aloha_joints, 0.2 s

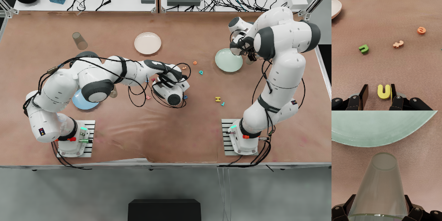R joints 18 24 -19 -124 -46 128 -44, 507 -670 83, -13 -66 -74, 98 -19 -1, 79. L joints -64 47 -6 -96 77 138 -122, 344 -118 24, 70 -11 -71, -17 -98 -2, 42. Camera -276 -23 1193, 33 -2 -94, -2 -100 1
[-1.123, 0.818, -0.100, -1.677, 1.352, 2.410, -2.138, 0.47, 0.321, 0.421, -0.327, -2.167, -0.796, 2.240, -0.769, 0.89]

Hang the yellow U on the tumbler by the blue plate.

[-1.122, 0.851, -0.096, -1.636, 1.352, 2.425, -2.146, 0.46, 0.321, 0.421, -0.327, -2.167, -0.796, 2.240, -0.769, 0.65]
